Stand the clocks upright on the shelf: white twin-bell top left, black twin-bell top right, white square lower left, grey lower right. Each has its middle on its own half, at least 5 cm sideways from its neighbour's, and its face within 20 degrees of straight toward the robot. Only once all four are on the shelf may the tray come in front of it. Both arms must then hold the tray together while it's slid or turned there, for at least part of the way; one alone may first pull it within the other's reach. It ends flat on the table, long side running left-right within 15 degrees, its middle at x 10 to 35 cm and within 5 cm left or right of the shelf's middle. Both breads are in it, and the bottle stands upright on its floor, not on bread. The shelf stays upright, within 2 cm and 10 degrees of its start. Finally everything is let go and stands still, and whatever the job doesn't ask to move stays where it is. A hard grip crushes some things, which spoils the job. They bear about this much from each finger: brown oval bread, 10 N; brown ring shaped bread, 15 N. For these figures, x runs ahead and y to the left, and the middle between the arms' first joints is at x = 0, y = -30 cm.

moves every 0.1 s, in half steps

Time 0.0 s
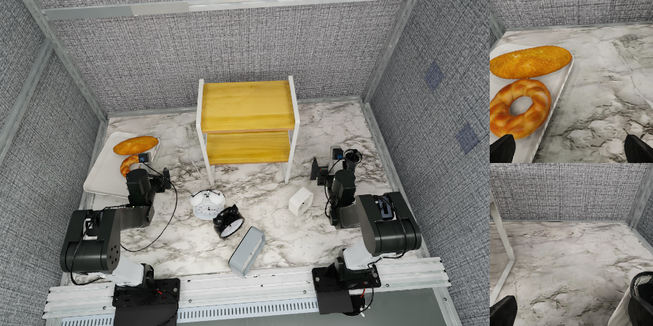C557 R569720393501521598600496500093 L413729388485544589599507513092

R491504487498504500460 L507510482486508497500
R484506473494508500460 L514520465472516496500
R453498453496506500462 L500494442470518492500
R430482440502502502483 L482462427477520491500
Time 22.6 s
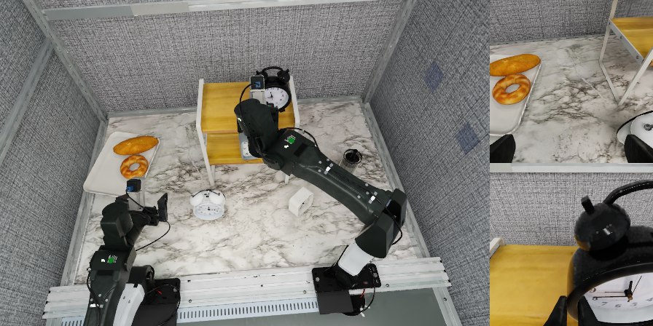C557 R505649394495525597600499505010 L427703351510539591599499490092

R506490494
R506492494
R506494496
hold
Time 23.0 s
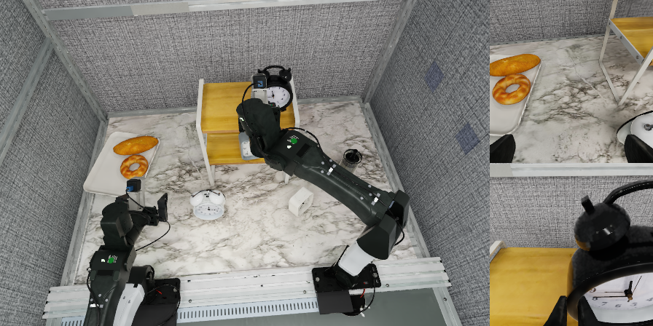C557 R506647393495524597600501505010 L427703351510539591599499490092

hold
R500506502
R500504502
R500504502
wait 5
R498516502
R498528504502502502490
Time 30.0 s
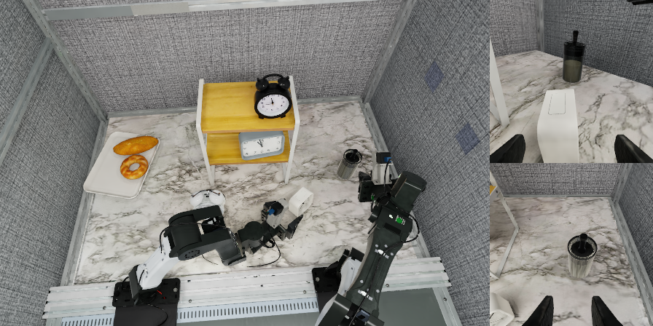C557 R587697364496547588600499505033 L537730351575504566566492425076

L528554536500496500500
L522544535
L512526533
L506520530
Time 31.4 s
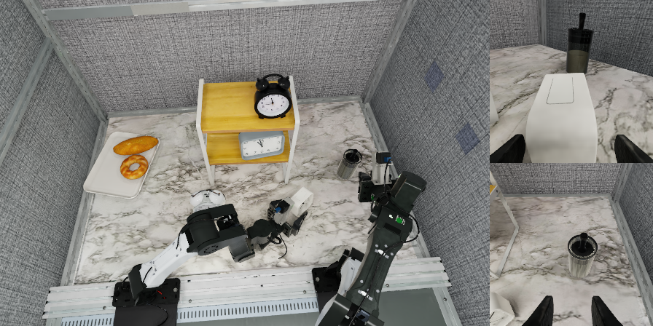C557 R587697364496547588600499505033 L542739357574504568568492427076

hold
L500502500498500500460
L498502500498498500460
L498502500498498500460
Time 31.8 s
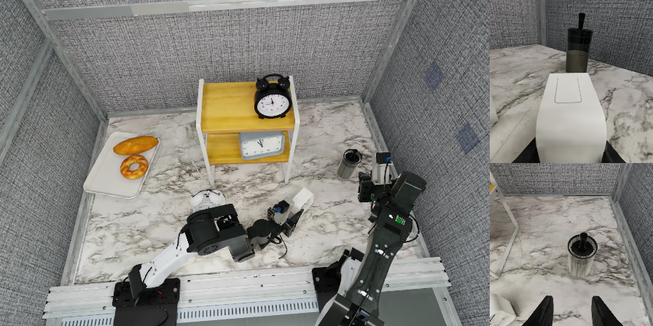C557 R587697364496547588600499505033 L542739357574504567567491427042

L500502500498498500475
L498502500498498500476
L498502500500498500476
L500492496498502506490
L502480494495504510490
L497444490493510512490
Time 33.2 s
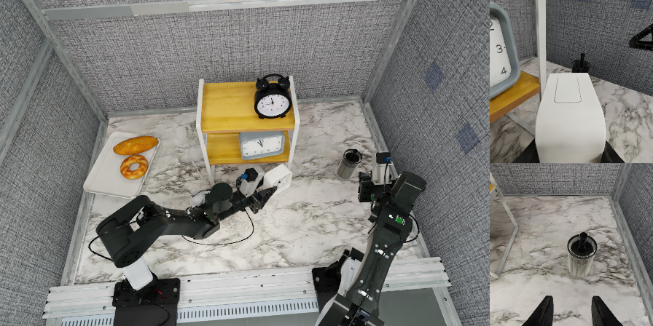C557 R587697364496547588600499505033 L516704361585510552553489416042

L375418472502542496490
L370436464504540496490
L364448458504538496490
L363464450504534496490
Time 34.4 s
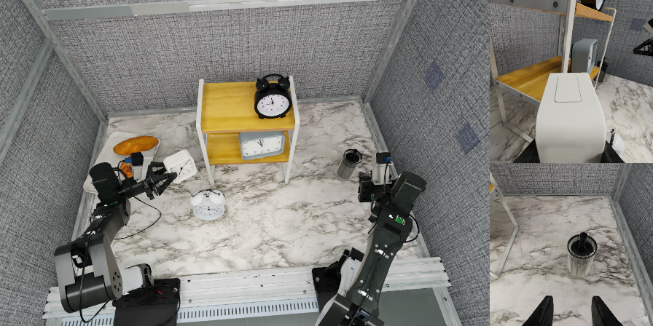C557 R587697364496547588600499505033 L443694368587505549550487414041

L450484593514508503490
L475490617510508501490
L488494630510508501490
L509490623510508503490
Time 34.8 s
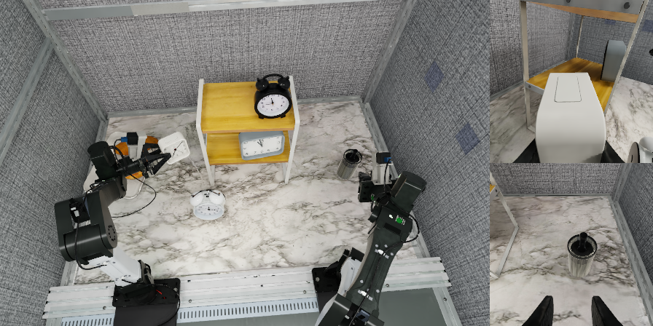C557 R587697364496547588600499505033 L436697389588504548548486413041

L523484614510508503490
L535478580510508503490
L540480559510508501490
L530482530506506500490
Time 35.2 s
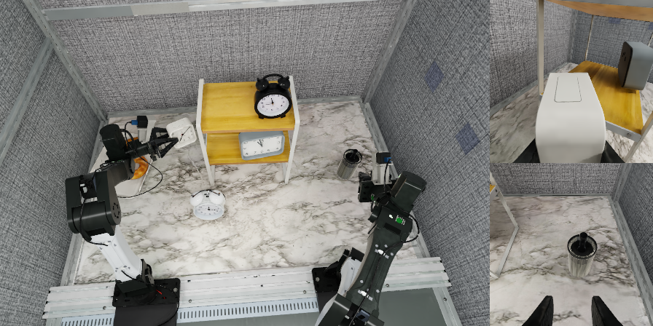C557 R587697364496547588600499505033 L441697403589504545545488411041

L519480513506504500490
L508478504506502500490
L504476502506502500490
L504476500508502500490
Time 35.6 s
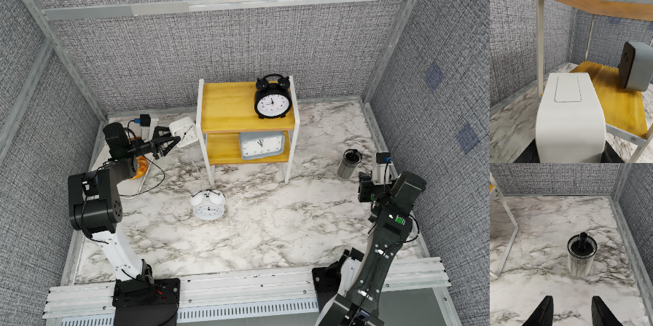C557 R587697364496547588600499505033 L442697404590504544544487411041

L504478500508502500490
L506480500506502500490
L506484498
L504488498
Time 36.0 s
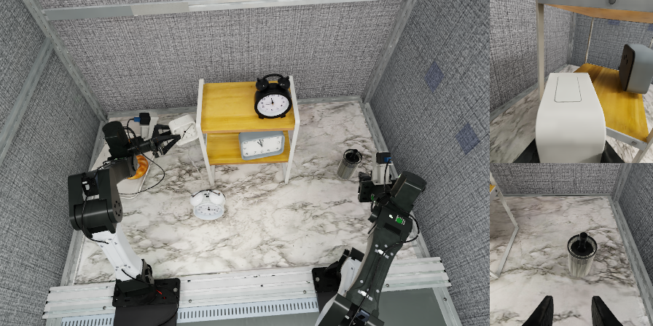C557 R587697364496547588600499505033 L442696404590503544544489411041

L504492496
L502492496
L502492496
L500492496
L500492496
L500494496
L500494496
L500496498
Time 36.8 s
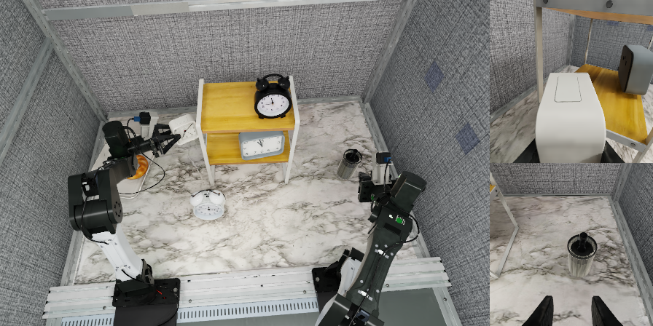C557 R587697364496547588600499505033 L443695404590503544544490411041

hold
hold
hold
L511502515498504500490
L520504531496508500490
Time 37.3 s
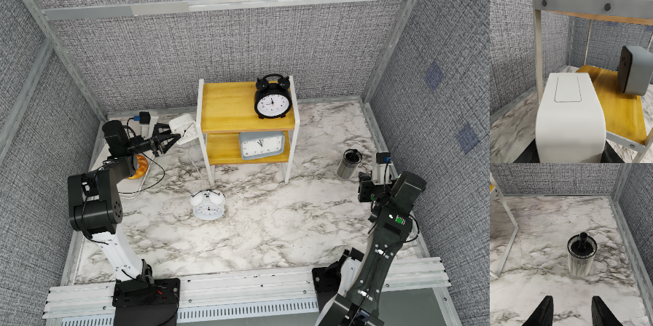C557 R587697364496547588600499505033 L443693404590503543543491410041

L537502544498512500490
L547518551496514500490
L558538536490516499490
L565544522486514499490
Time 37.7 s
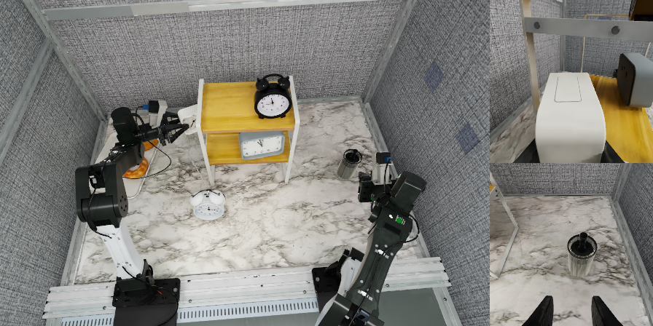C557 R587697364496547588600499505033 L451690410594502535535495407041

L567540512486514499490
L570536510490514499490
L567534512492512500490
L567534514492512500490
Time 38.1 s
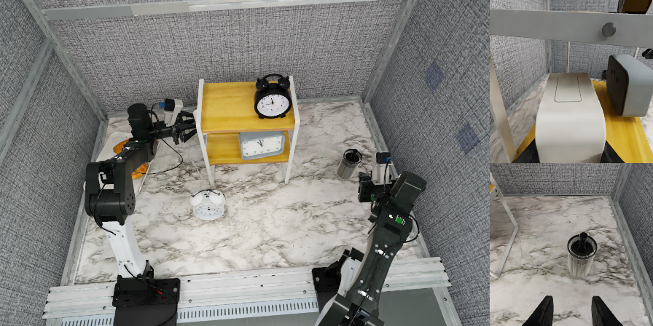C557 R587697364496547588600499505033 L464690410597502526526495404041

L557540516494510500490
L549542517496508502490
L527554516492502502490
L511564517490498501490
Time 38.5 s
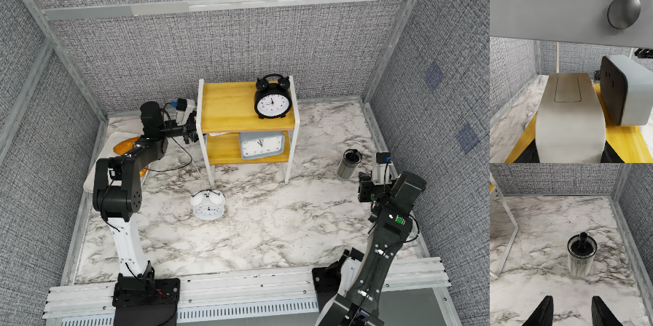C557 R587697364496547588600499505033 L471691410598502520520495402041

L501560516490496501490
L499552516492496502490
L499544514492496502490
L497540512494496502490
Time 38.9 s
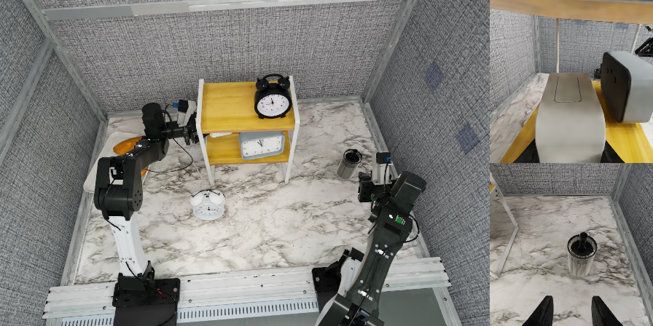C557 R587697364496547588600499505033 L472693410598502519519493402041

L497540512494496502490
L497540512494496502490
L499536512494496502490
L498526508
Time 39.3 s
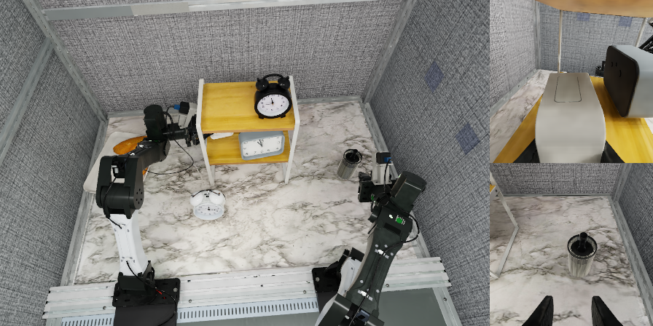C557 R587697364496547588600499505033 L472698411598503520520491403041

L498512504
hold
hold
hold
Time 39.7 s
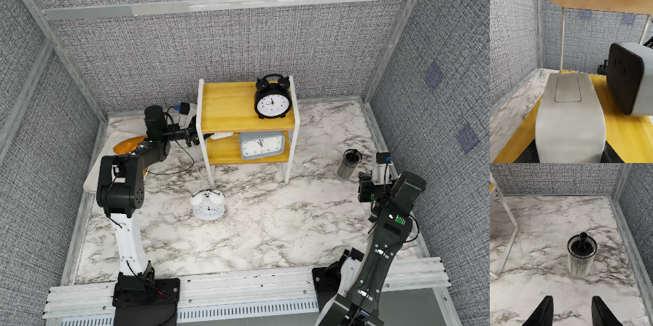C557 R587697364496547588600499505033 L471698412598503521521491403041

L500502498498500500525
L500500498498500500525
L500502498498500500520
L500502498
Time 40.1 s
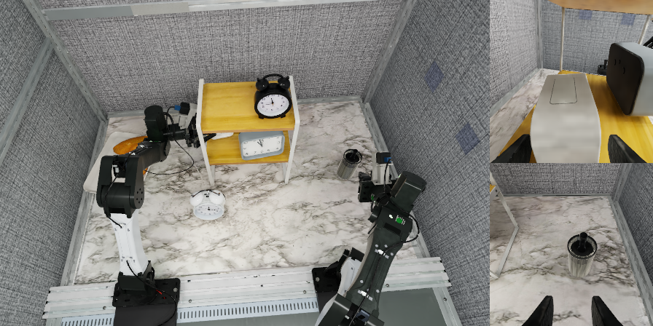C557 R587697364496547588600499505033 L471699412598503521521491403065

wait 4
L500500496500502500500
L500502492498504500500
L477506485
L453510479494506500500
L430512470492504502500
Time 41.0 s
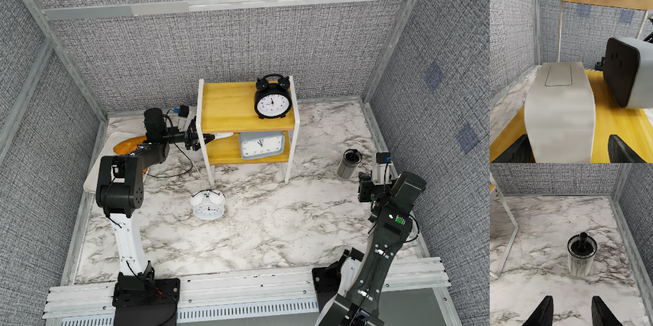C557 R587697364496547588600499505033 L469702410598504520520488403065

L410506466494500504500
L423500451496498506527
L446494437498502508527
L471492416497506510514
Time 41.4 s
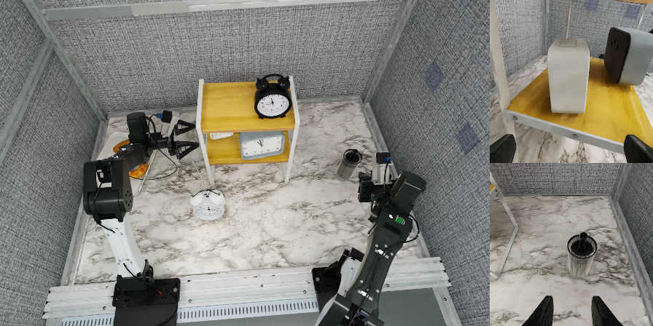C557 R587697364496547588600499505033 L456704406597509524526486404092

L484494405497506510500
L491496389495508512500
L489498383495508514500
L491498377495510518500
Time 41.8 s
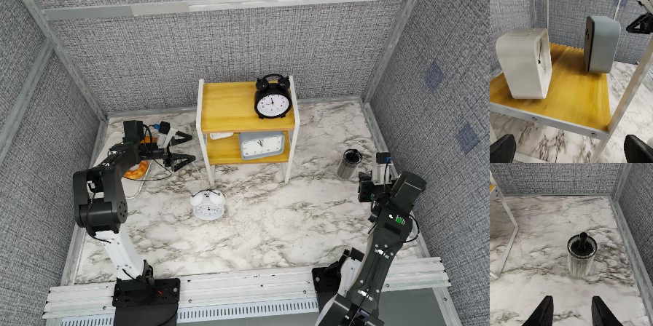C557 R587697364496547588600499505033 L455703391596516521523487404092

L496504366493514522500
L499500354491518523500
L497496346490522525500
L489486359495522522500
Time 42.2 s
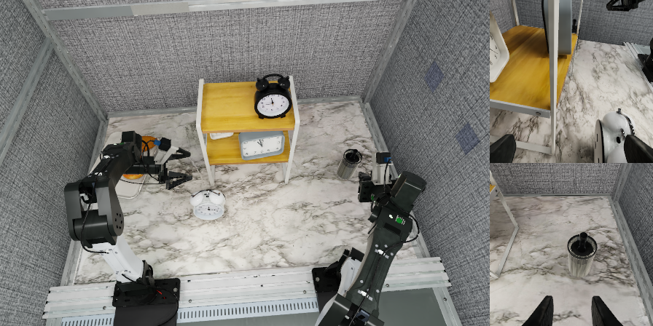C557 R587697364496547588600499505033 L454703373595528514517490402092

L482480375499522520500
L480488405501516514500
L481496425503512512500
L494514438498510506500
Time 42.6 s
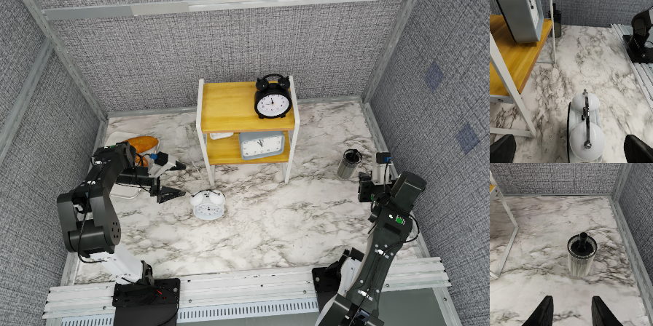C557 R587697364496547588600499505033 L451703361593537508511496401092

L505524444490508501500
L509518458488506497500
L506504472490504497500
L503490486
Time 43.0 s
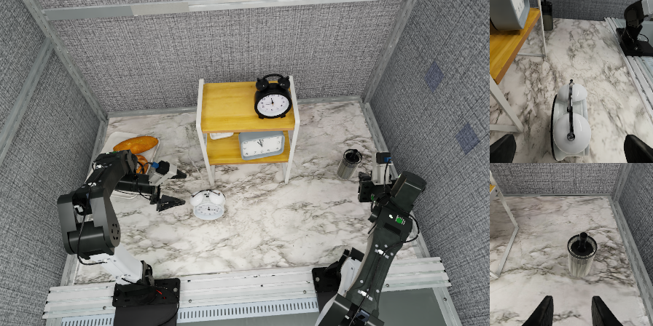C557 R587697364496547588600499505033 L451707356592538505508494401092

L503488488494500496500
L503488488492500496500
L503488488492500496500
L505488488492500496500
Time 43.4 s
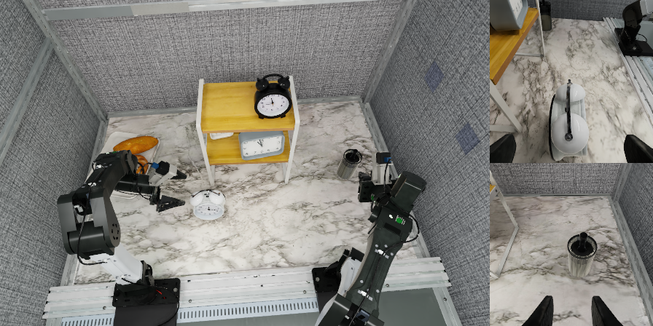C557 R587697364496547588600499505033 L452707356592538504508493401092

L504488492494500496500
L502490496
L502492500
L502492502
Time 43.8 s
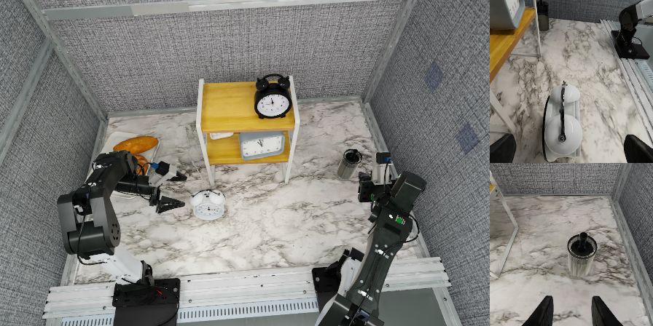C557 R587697364496547588600499505033 L452707354593538503507489401092

L502494504
L500494504
L500494504
L500496504
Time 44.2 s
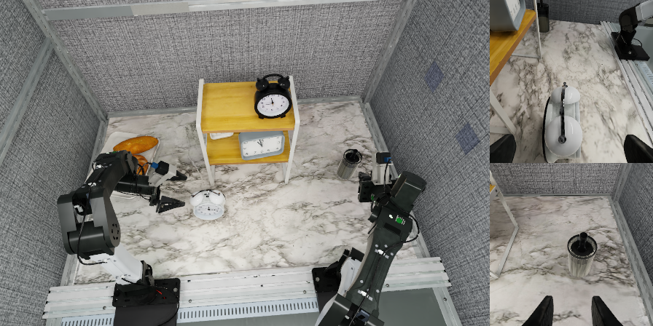C557 R587697364496547588600499505033 L452706354593537503507490401092

L500496504
hold
hold
hold
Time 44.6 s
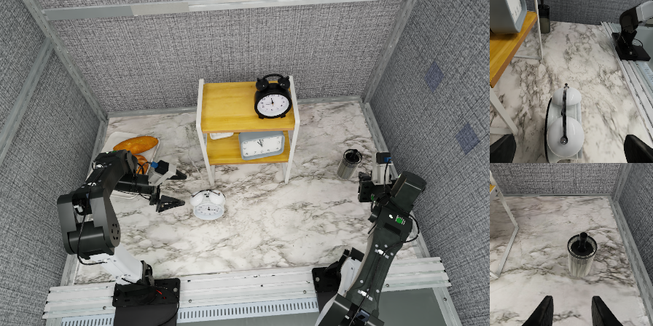C557 R587697364496547588600499505033 L452706355593537503507491401092

hold
L505524514508498502500
L510548531516496503500
L518576529514496503500
L527592522508498502500
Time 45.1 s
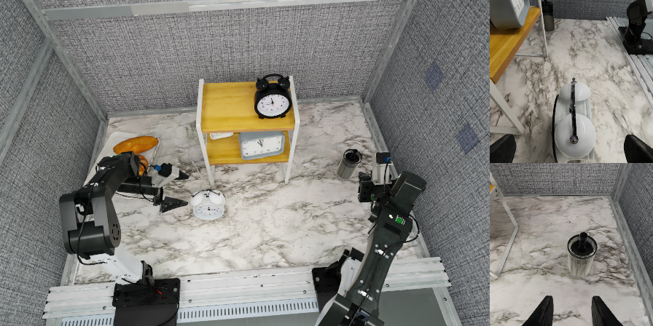C557 R587697364496547588600499505033 L453712357593537506508496400092

L529596512502498500500
L530598508498498500500
L526592502494498500500
L524580501492498500500
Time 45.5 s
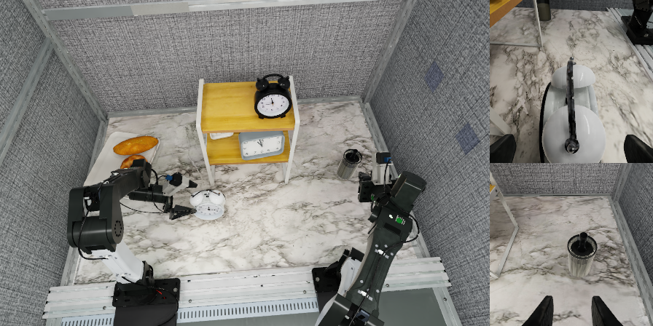C557 R587697364496547588600499505033 L457723356593538505507496400092

L518564499492498498500
L514552495492498498500
L510538495492498498500
L508526496494500500500
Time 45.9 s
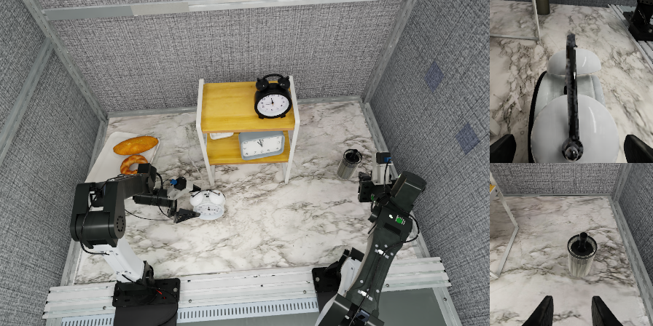C557 R587697364496547588600499505033 L459730356593537505508494401092

L506520496
L504518494494500500500
L504518494494500500500
L504518494494500500500
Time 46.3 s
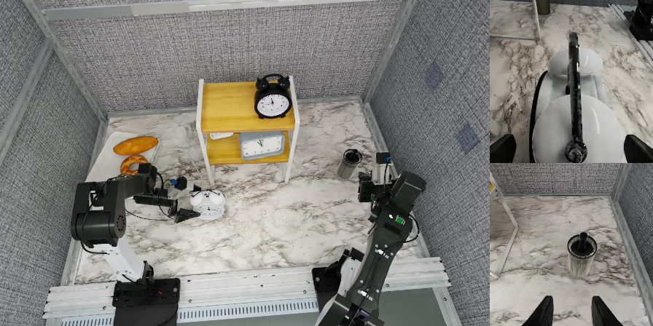C557 R587697364496547588600499505033 L460730356593537505508494401092

L502516494494500500500
L502510494
L500504498
hold
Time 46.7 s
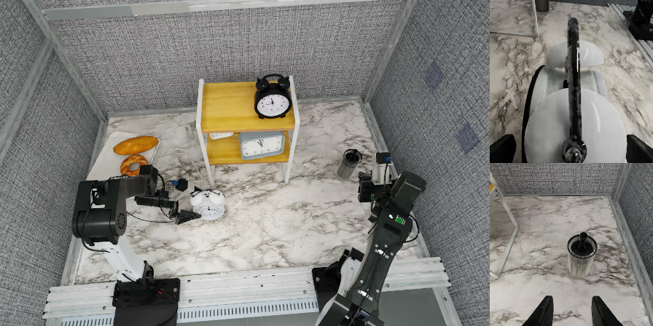C557 R587697364496547588600499505033 L460732356593537504508491401092

hold
hold
L500500498500500500460
L500500498500500500460
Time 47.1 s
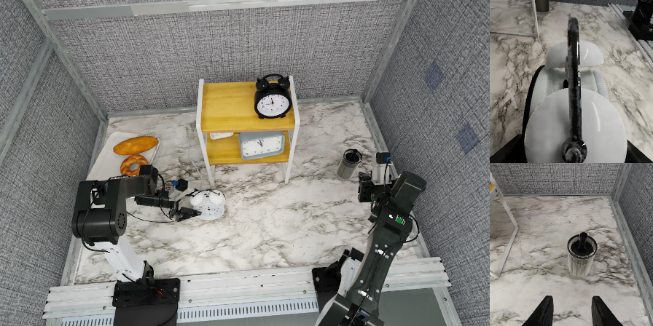C557 R587697364496547588600499505033 L460732356593537504508491401064

L500500500500500500460
L500500500500500500477
L500500500500500500478
L500500500500500500478
L501474488488498499490
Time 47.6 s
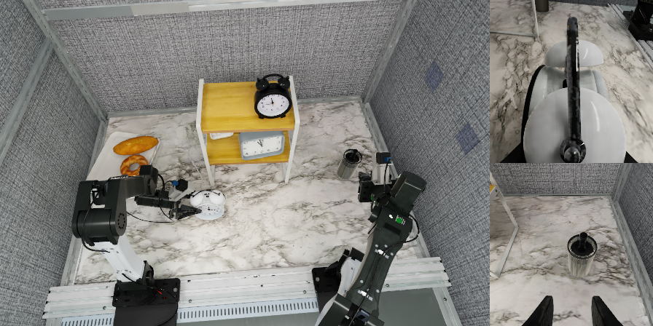C557 R587697364496547588600499505033 L460732356593537504508491401055

L501450476476498499490
L505404486478496499490
L510362505488496497490
L518326525500496494490
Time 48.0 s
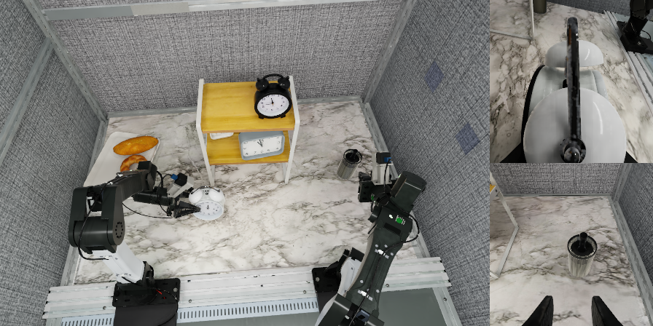C557 R587697364496547588600499505033 L461722354592539502509482402055

L526312528500496492490
L531312518496496492490
L531312512493496492490
L530308506495494490490
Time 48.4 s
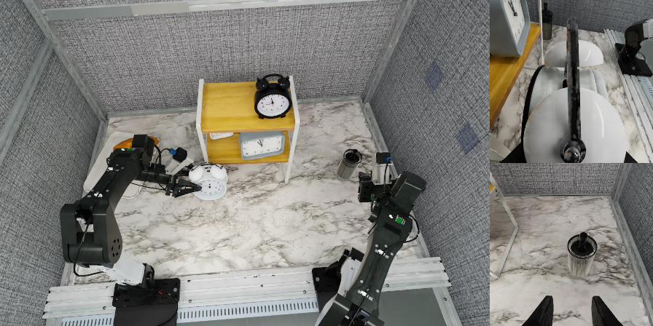C557 R587697364496547588600499505033 L465696360592538503510484402055

L528302504497492488490
L530300502501490486490
L532296504503490484490
L533298510505490484490
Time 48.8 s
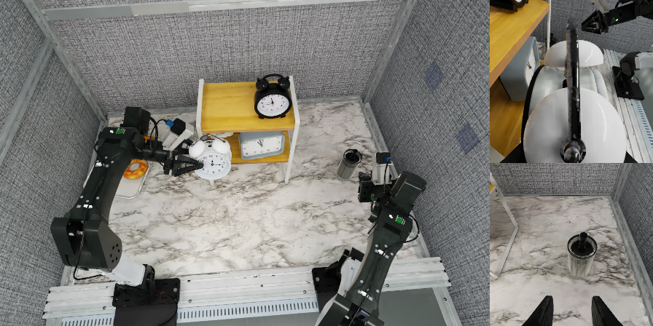C557 R587697364496547588600499505033 L470670363593536507514484402055

L535302516507490482490
L530330536507490484490
L523362557503488486490
L511396587507486488490
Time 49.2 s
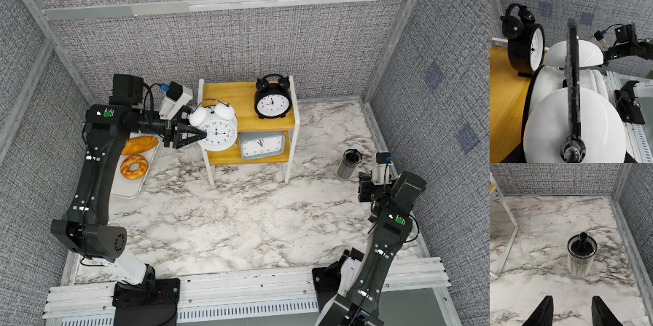C557 R587697364496547588600499505033 L475645370595529513518486403055

L502414602513482491490
L504444604516484493490
L505462607520486495490
L511484587518490497490
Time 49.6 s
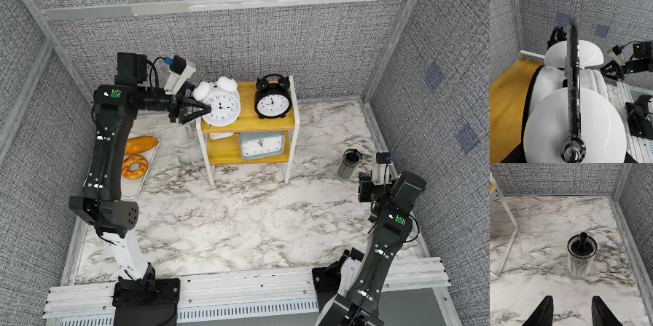C557 R587697364496547588600499505033 L476642386594527518523483404055

L512496571516492499490
L508488539518494499490
L505468516522496497490
L502456506526498498490
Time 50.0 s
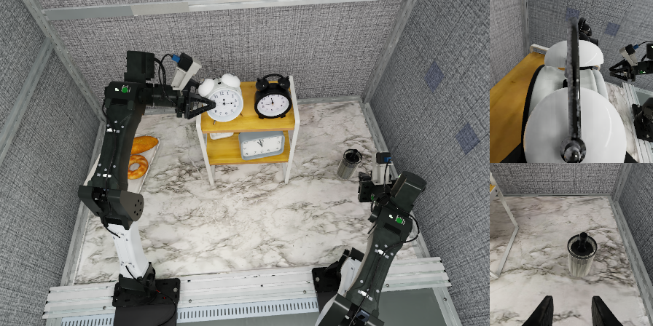C557 R587697364496547588600499505033 L478647393594529519525480405055

L500454502526498498490
L498452500526498498490
L498454500526498498490
L498456500524500497490
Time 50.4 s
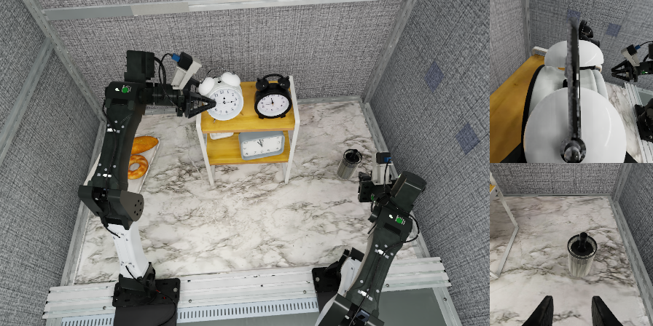C557 R587697364496547588600499505033 L478647394594528520526482405055

L498458496520500497490
L498464494516500499490
L498476494510500499490
L498488494
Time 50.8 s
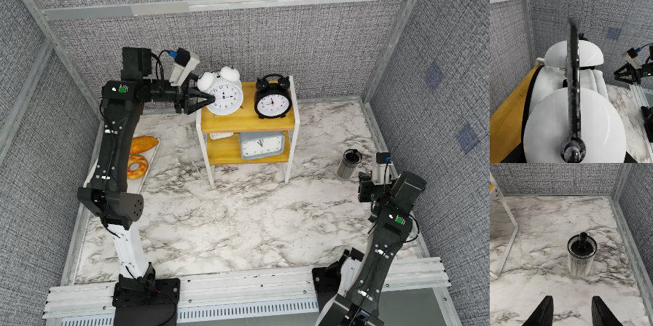C557 R587697364496547588600499505033 L478642394594526522526489404055

L498496496
hold
L500504500
L500506502
L500506502
L500506502
L500506502
L500506502
L500506500
L500506500
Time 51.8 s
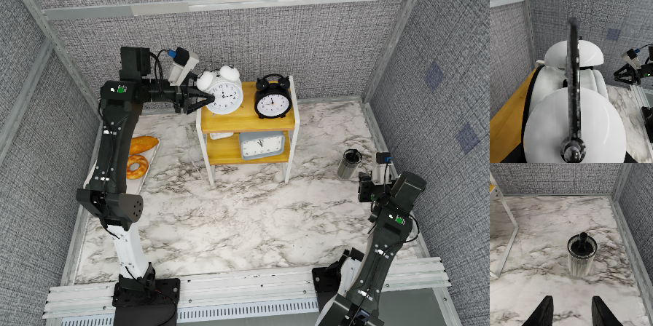C557 R587697364496547588600499505033 L478641393594525522526490404055

L500510504500500500490
L500512506504500500490
L500514506506500498490
L498510502508500498490
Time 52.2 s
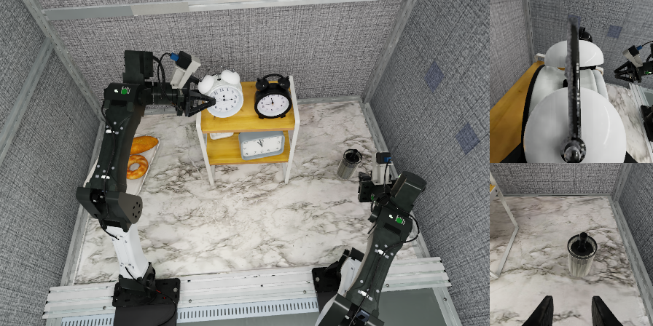C557 R587697364496547588600499505033 L478646394594526522526487404055

L498506500510500499490
L498504498510500499490
L498506498508500498490
L498508498504500500490
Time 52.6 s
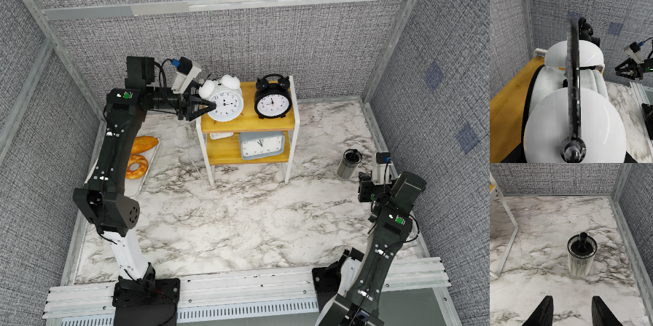C557 R587697364496547588600499505033 L478649393594526522526488404055

hold
hold
hold
hold
R488508501493504512495 L498498500504500500527
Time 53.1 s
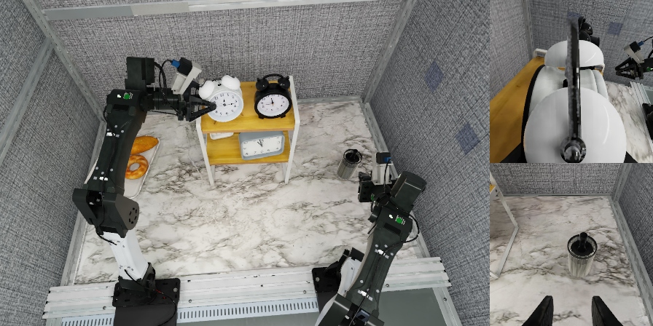C557 R587697364496547588600499505032 L478649393594526522525489404057

R476518503487506523495 L498498500502500500527
R447526507478504531500 L498500500502500500522
R429532508472500536500 L500510502
R407534508466496534500 L500526496488502501500
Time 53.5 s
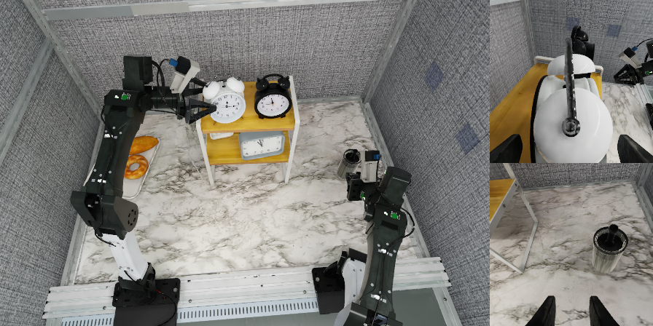C557 R578700365486553584599511510029 L478646393594524523525494403081

R401528508466494532500 L501534490482502503500
R392526503466494526500 L483524481480504503500
R390524501467494522500 L466508474480504503500
R386526497465494516500 L447486479486500501500
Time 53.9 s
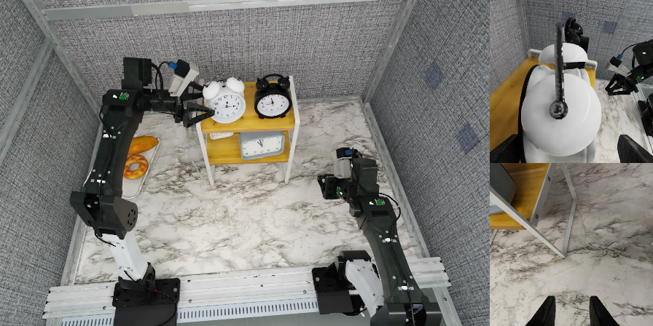C557 R554707365465565568594528521029 L475646389594526520523490403081

R384524497467496514500 L434476490492496502500
R380524493467498510500 L431486522502488506500
R376524490469498508500 L433494548509482511500
R374520488473502508500 L436524562509470521500
